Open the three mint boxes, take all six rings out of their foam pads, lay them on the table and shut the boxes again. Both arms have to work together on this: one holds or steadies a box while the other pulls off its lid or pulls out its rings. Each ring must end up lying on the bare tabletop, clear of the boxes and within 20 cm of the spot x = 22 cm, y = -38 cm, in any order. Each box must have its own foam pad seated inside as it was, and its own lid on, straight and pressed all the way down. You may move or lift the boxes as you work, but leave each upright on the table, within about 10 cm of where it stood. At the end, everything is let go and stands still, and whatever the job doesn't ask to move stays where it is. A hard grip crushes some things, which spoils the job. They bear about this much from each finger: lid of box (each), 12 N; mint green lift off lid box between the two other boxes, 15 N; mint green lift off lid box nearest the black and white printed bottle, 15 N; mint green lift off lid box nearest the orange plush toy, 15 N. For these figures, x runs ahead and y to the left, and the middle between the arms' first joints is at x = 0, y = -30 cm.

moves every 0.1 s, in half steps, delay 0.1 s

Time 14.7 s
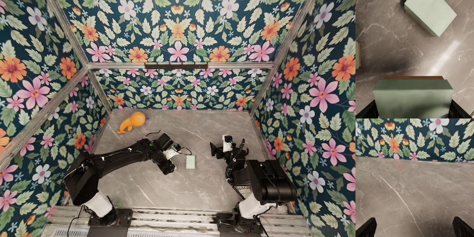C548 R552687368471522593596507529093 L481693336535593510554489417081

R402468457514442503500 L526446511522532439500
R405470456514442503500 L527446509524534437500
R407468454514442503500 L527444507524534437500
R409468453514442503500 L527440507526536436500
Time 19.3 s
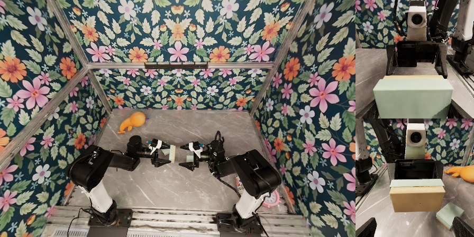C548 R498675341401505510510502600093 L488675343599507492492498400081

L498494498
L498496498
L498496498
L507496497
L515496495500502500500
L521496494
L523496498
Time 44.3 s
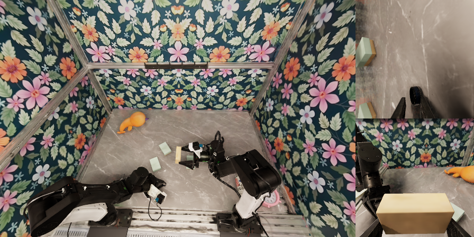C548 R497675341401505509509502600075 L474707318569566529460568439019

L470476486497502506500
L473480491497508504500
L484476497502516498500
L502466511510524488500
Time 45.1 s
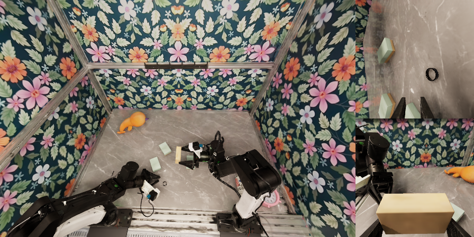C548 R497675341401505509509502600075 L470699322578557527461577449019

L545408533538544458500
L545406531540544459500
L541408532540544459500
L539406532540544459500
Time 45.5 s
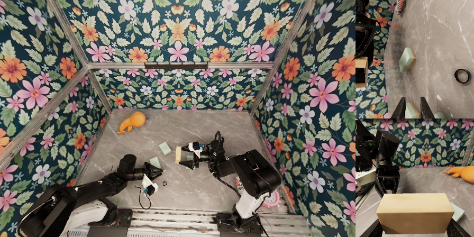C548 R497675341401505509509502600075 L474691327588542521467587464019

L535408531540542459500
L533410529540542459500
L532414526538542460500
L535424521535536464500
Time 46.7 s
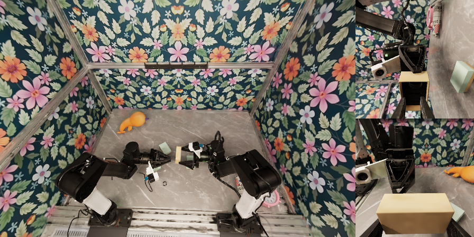C548 R497675341401505509509502600075 L487672335600507497493600500019

L522500510
L522500510
L518502512
L512500514
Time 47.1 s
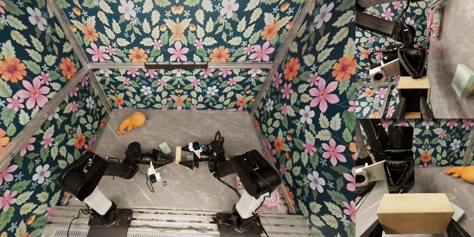C548 R497675341401505509509502600075 L490672334600507495493600500019

L507500516
L506500513
L506500513
L506500513
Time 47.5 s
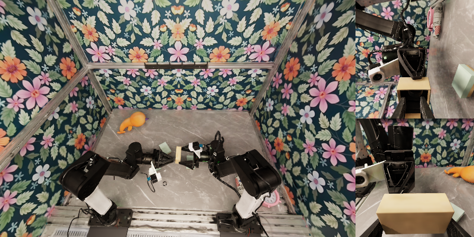C548 R497675341401505509509502600075 L490672335600507496493600500019

L506500511
L506500511
L504500511
L504500511
L504500511
L504500511
L504500511
L504500511
L503502507
L501502504
hold
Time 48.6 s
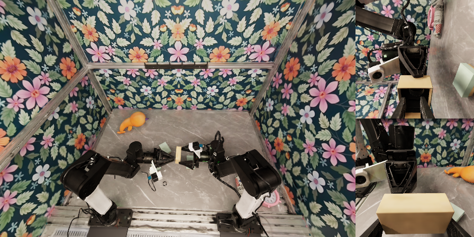C548 R497675341401505509509502600075 L491672336600506497493600500019

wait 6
L504504503
L506506503
L510506502
L512504500
L513500498
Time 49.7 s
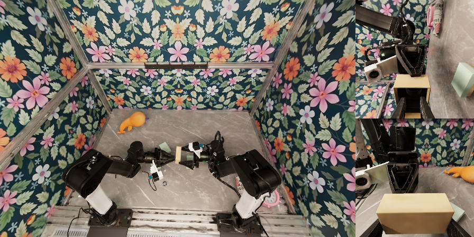C548 R497675341401505509509502600075 L492673336600507497493600498019

L513498498
L508498500
L504496499
L502496500
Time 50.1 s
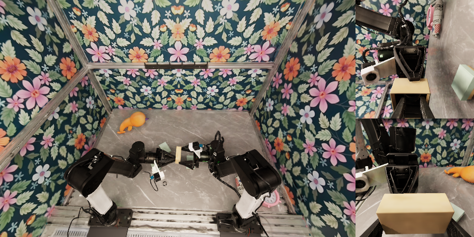C548 R497675341401505509509502600075 L493674336600507497492600498019

L502496500
L502496500
L502496498
hold
L500496498
L500496498
L500496498
L500496498
L500496498
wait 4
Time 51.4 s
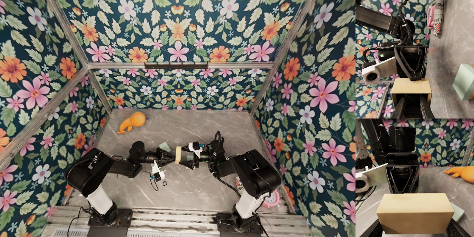C548 R497675341401505509509502600075 L494673337600507497493600499019

hold
hold
L502498498500500500509
L502496500500500500509
L504498501500500500505
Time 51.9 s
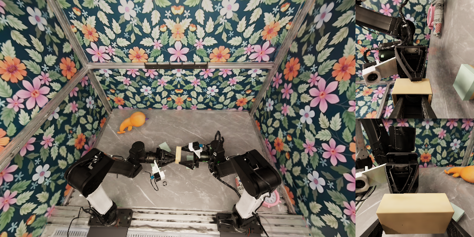C548 R497675341401505509509502600075 L494673336600507497493600499025

L504498501
L506498501
L507498503
L505498505
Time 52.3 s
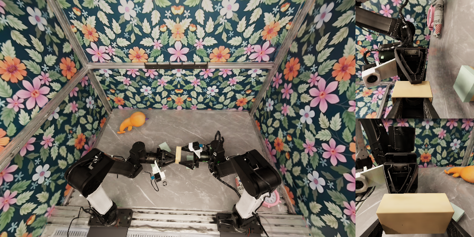C548 R497675341401505509509502600075 L495673336600507496493600499028

L503498505
L501498504
L501498504
L501498504
L501498504
L501498504
L501498504
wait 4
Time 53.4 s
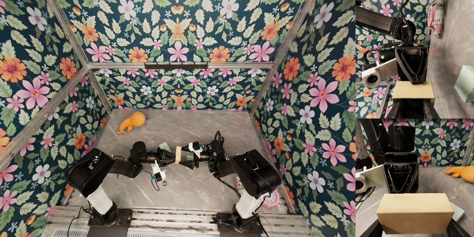C548 R497675341401505509509502600075 L495673336600507497493600499028

hold
L500500500500498500495
L500500500500498500495
L500500500500498500494
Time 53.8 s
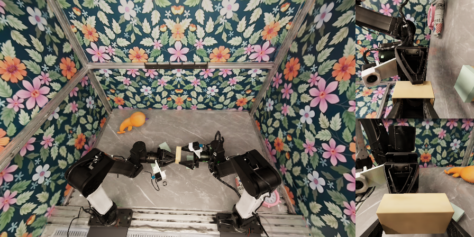C548 R497675341401505509509501600075 L495673336600507497493600499025

L500498500502500500494
L500498500502500498494
L500496500502500498494
L500496500502500498495
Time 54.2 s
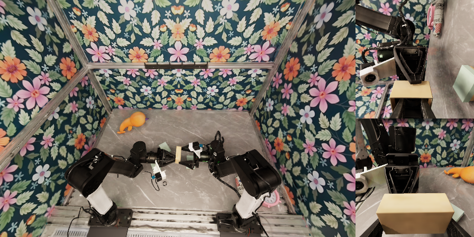C548 R497675341401505509509501600075 L495673336600507497493600498021

L500496500502500498495
L500496500502500498507
hold
hold
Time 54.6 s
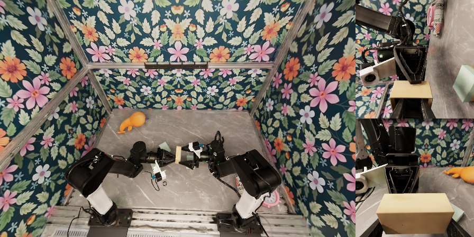C548 R497675341401505509509501600075 L495673336600507497493600498021

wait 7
L486496499
L473496501
L462494499
L453494499
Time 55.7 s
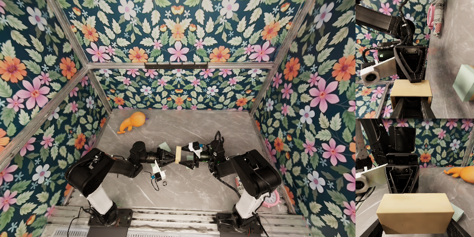C548 R497675341401506510510502600075 L493673337600507498493600498021

L450498493
L452506487
L461528468481502513500
L470540454470498521500
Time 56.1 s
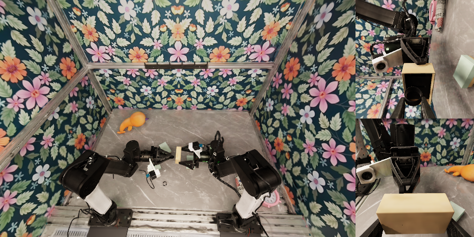C548 R497675341401506509510503600075 L486671339600506501494600499021

L478556443456494526500
L480572441449490531500
L482588444442488536500
L482592444438486537500
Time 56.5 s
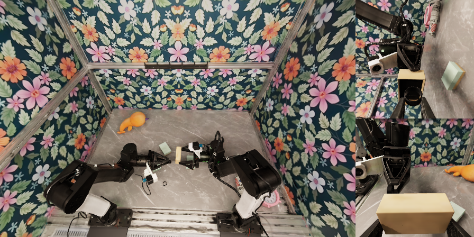C548 R497675341401506509509503600075 L484674332599514503487598487021

L480590445438484537500
L476592443436482537500
L475590440436482537500
L475590440436482537500
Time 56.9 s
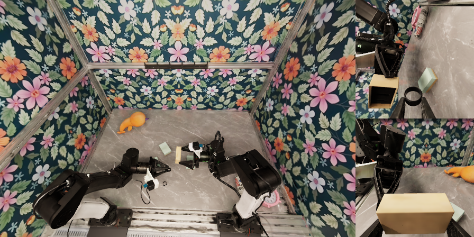C548 R497675341401505509509502600075 L483683325596529504475589462021

L475588438438482539500
L473588438438482539500
L471586438438482539500
L467586437438480539500
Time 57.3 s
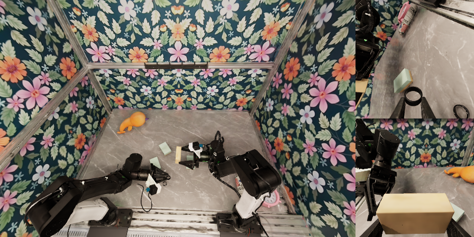C548 R497675341401505509509501600075 L482691319591541503468575443021

L470586442442482536500
L473580448449484531500
L477566459461488525500
L482558468472492519500
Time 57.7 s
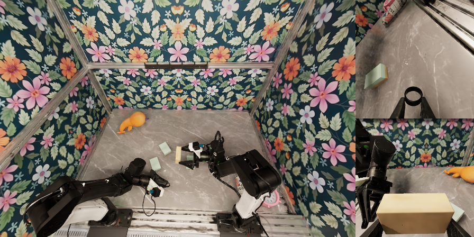C548 R497675341401505509509501600075 L480701312584554499464554424021

L487550473481496515500
L490546476486498510500
L492534480491500506500
L493526482493500505500
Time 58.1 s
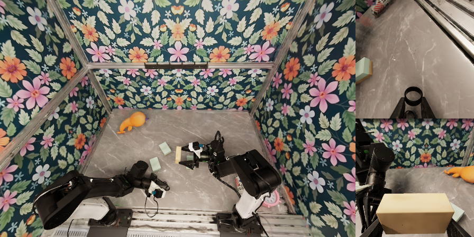C548 R497675341401505509509501600075 L480706311582557498464548420021

L495524485495502503500
L495530483495502505500
L493532482493502505500
L493526482493502505500
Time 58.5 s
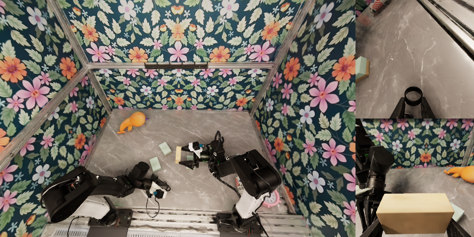C548 R497675341401505509509501600075 L481708311582558498464548420021

L493518484495502503500
L491514482495502503500
L487516481495502505500
L486518479493502507500
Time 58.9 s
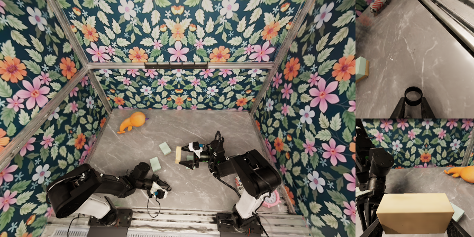C548 R497675341401505509509501600075 L482708311582557499465549420021

L486518479493504507500
L486518479493504507500
L486518479493504507500
L486518479493504507500
L486518479493504507500
L486518479493504507500
L485518481493504507500
L489514484493504505500
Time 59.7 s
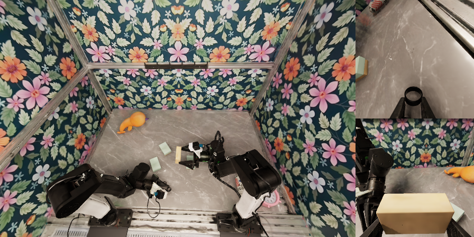C548 R497675341401505509509501600075 L481709310582557498465548420021

L492510486495504503500
L496506489
L496504489
L496504491
L496504491
L498504491
L498504491
L498502491
L498502491
L498502491
L498502491
L498502491
L498502491
L498502491498502500514
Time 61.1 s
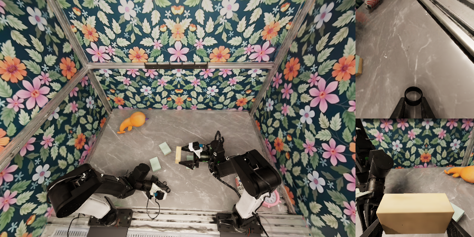C548 R497675341401505509509501600075 L480710310581559497464546419021

L498502491498502500514
L496504491498504502509
L492508488495502503500
L492508488495502503500
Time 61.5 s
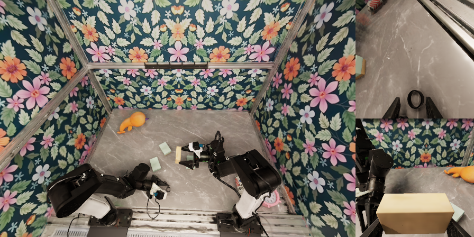C548 R497675341401505509509501600075 L481710310582558498464548420033

L492508488495502503500
L482498488495504503500
L472488489495504503500
L465478489495504503500
L465472493
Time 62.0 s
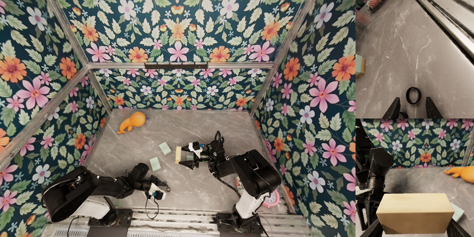C548 R497675341401505509509501600075 L478707310581558499465548420033

L465478502490496510500
L470484511484486519500
L475486526479476527512
L474490540478468532512
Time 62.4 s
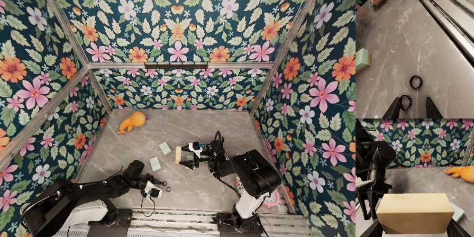C548 R497675341401505509509501600075 L474704312578562500466543417038

L471498547475460536507
L466498549477458538500
L466500549477456538513
L464500550476454540513
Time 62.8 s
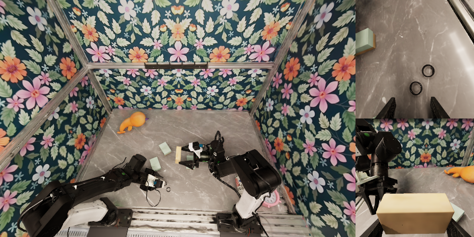C548 R497675341401505509509501600075 L472702318569572505474531409048

L464500552476454540508
L462498552477452538500
L462496552477452538513
L460494550477454538513
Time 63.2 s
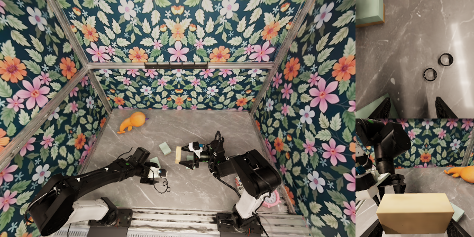C548 R497675341401505509509501600075 L468702325553584509488518402060

L460494550479454539507
L461492548479454539500
L459492545479454539523
L459492545479454539523
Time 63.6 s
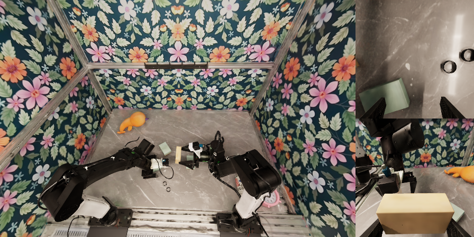C548 R497675341401505509509502600075 L465700333536593509506507400075

L457492543478454541513
L458492537479456539500
L463494524484466532500
L465502516487470526500
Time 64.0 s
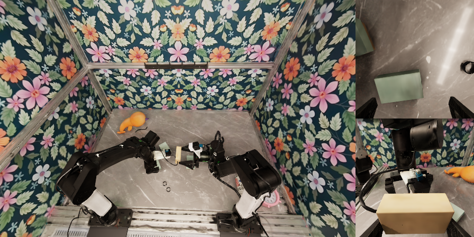C548 R497675341401505509509502600075 L463699341519598506524501403092

L466508510488476522500
L473508513490478521500
L479508512495484513500
L484508509498490510500
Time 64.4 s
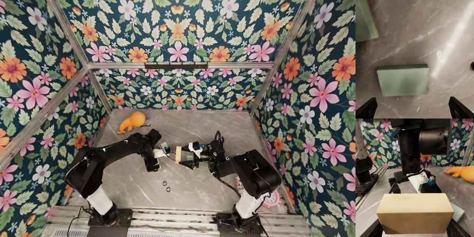C548 R497675341401505509509502600075 L460701343510600502534498406092

L486510508499494506500
L489516506499494506500
L488516508499496506500
L489512506499496504500
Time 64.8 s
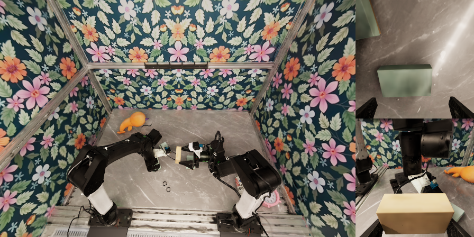C548 R497675341401505509509502600075 L459703343508600501536498407092

L489508504
L489506504
L489506502
L489504502
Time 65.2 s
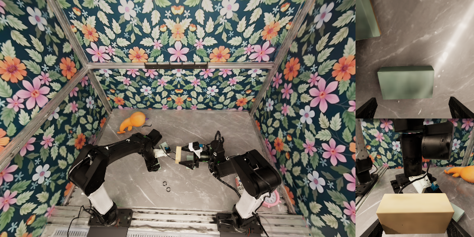C548 R497675341401505509509502600075 L459704344508600501536498407092

L487504502
L489504502
L489504502
L489504502
L489504502
L489504502
L490504500
L492502500
